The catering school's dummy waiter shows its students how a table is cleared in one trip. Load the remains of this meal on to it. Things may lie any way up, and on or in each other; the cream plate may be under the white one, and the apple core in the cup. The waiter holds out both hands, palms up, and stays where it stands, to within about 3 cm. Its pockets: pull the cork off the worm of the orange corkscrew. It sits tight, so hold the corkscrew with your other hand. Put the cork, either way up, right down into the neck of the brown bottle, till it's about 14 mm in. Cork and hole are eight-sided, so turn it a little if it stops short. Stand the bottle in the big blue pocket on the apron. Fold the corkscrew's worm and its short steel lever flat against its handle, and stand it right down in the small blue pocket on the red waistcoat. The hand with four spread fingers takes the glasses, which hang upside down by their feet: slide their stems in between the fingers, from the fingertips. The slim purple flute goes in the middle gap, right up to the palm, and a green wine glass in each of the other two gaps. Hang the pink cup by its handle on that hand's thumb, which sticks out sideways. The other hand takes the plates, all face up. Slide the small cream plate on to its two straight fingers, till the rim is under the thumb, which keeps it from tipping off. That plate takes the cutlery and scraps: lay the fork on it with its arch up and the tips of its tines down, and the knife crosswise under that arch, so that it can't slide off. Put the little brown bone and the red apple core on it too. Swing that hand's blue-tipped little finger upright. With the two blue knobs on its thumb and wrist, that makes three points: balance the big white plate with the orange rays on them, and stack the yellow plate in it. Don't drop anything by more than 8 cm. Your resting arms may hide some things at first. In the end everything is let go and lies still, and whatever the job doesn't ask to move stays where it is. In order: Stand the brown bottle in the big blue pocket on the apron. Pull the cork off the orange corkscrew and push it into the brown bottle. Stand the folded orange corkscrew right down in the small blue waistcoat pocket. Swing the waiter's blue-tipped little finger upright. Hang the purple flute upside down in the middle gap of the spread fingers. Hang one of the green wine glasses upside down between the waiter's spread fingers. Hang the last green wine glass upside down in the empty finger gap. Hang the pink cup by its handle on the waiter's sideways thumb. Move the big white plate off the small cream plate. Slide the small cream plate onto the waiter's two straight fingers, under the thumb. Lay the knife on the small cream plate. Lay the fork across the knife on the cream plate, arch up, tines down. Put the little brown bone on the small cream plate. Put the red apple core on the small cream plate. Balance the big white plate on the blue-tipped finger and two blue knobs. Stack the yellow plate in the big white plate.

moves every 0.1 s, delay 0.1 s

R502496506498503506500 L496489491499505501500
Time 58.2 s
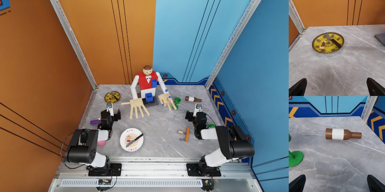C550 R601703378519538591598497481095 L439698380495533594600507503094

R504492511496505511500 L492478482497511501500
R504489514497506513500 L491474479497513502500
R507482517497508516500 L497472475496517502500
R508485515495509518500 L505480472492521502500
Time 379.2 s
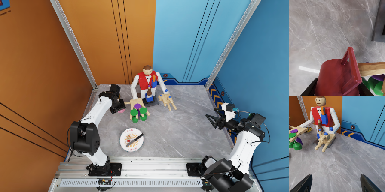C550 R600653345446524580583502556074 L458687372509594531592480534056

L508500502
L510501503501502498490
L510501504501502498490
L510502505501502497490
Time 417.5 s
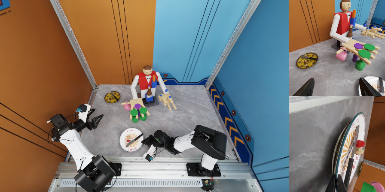C550 R497715323419555521448416516005 L433654346556523580582501443071

hold
hold
hold
hold
hold
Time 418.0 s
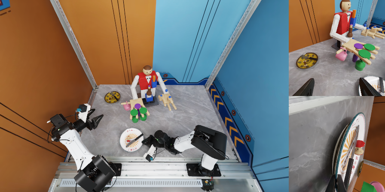C550 R497715323419554521448416516005 L433654346556523580582501443071

R500494500
R500488500
R500483500
R499479500
R501480497501504501496
R501480493501509502496
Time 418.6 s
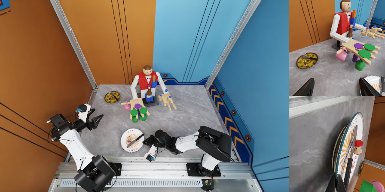C550 R499713322420557521446418518005 L433654346556523580582501443071

R504480490502516503496
R508481490503522504496
R512483494503526505496
R516484499503529505496
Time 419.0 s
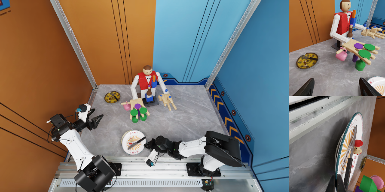C550 R501711315425559529446419524005 L433654346556523580582501443071

R519484505502531505496
R522484508503532505496
R525484512503533505496
R528484514504534505496
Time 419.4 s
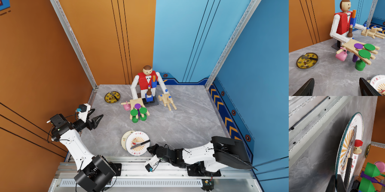C550 R507711311433559545452420535005 L433654346556523580582501443071

R530485517504535505496
R533485518504535505496
R535486520504535505496
R535485521505535505496
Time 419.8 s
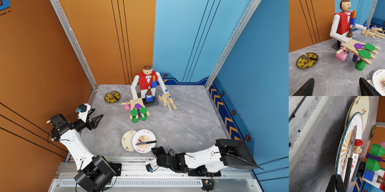C550 R515710311446559560462419545005 L433654346556523580582501443071

R535484522505535504496
R537484522506534503496
R539484524506533503496
R538481525508533504496
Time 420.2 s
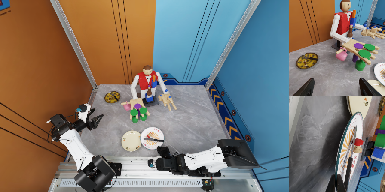C550 R526711314466561571475421556005 L433654346556523580582501443071

R537478528509532505496
R538477530511532505496
R542479534512532503496
R544480535512530502496
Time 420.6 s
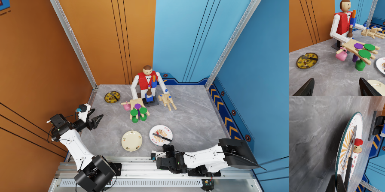C550 R538712318487563576492422563005 L433654346556523580582501443071

R543480535512528501496
R542479535513526500496
R529478528513518499496
R529479528513516499496
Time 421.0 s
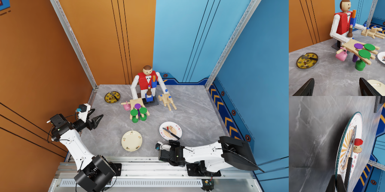C550 R551712325508563577510423563005 L433654346556523580582501443071

R532479530513516498496
R527480526513513498496
R532482527512512496496
R534483529512512495496
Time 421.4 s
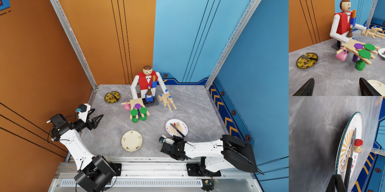C550 R559712331520563575520422560005 L433654346556523580582501443071

R526482525512509496496
R529482527511510495496
R530483529511510495496
R525483526511508496496
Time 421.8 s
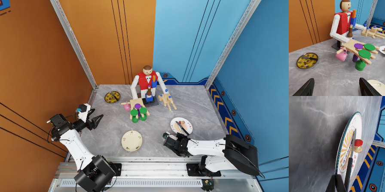C550 R568713336528562573526422556005 L433654346556523580582501443071

R526485524510507495496
R522486523509505495496
R522485525509506496496
R517485520509505496496
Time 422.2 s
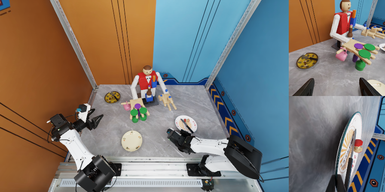C550 R577713341535561572529420553005 L433654346556523580582501443071

R512486518508502497496
R511486517508502497496
R512487517508502498496
R511486516508503498496
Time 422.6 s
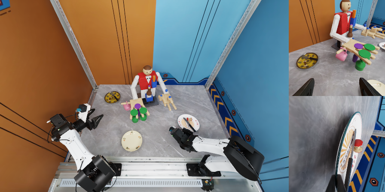C550 R581714344537560571529420552005 L433654346556523580582501443071

R509486515508502498496
R508485515508502498496
R509486515508503498496
R509486514508503498496
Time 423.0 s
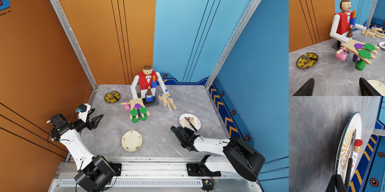C550 R584715346538560571529420552005 L433654346556523580582501443071

R507486513508503498496
R505486511508502498496
R503486510507502498496
R503486509507503498496
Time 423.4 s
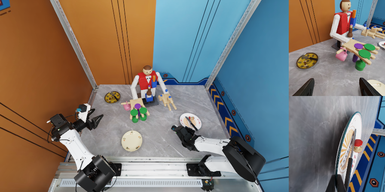C550 R585715347538559571529419552005 L433654346556523580582501443071

R503485509507503498496
R503485509507503499496
R503485509507503499496
R503485509507503498496
R503486509507503498496
R503486509507503498496
R503486509507503498496
R503486509507503498496
R503485509507503499496
R504486508507504499496
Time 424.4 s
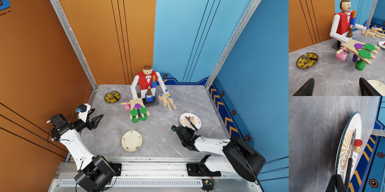C550 R585715347538559571529419552005 L433654346556523580582501443071

R504486508507504499496
R503486508507503499496
R503486508507503499496
R503489507508503498496
R502492505509503498496
R503493504509503498496
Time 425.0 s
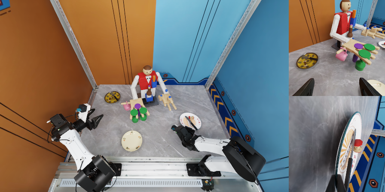C550 R585715347537559572529419551005 L433654346556523580582501443071

R504495503509503497496
R503495503509503497496
R503494503509503497496
R503496502508503497496
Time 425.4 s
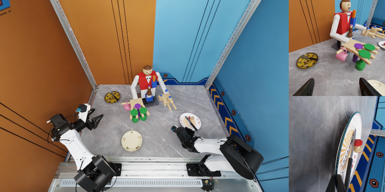C550 R585716347537556574529417548005 L433654346556523580582501443071

R503497501509503498496
R503497501508503498496
R503498501508503498496
R502499501507502498496
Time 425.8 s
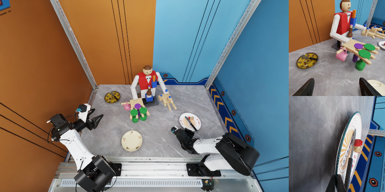C550 R585717346537553576528415545005 L433654346556523580582501443071

R502499501506502498496
R500500500500500500496
R500500500500500500496
hold
